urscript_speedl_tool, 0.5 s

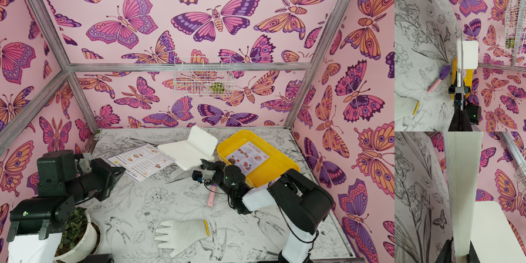R 34 696 508, -61 12 78, 33 -86 39, 12. L -217 515 344, 44 50 74, 34 -86 38, 0. Camera 852, 1 71 70, 100 -2 0

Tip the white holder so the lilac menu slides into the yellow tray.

speedl(in_tool([0.000, 0.000, 0.000, 0.01, 0.00, 0.00]), a=5) # right
rq_move(255) # right
speedl(in_tool([-0.015, -0.009, 0.014, 0.01, 0.01, 0.00]), a=5) # left
rq_move(255) # left
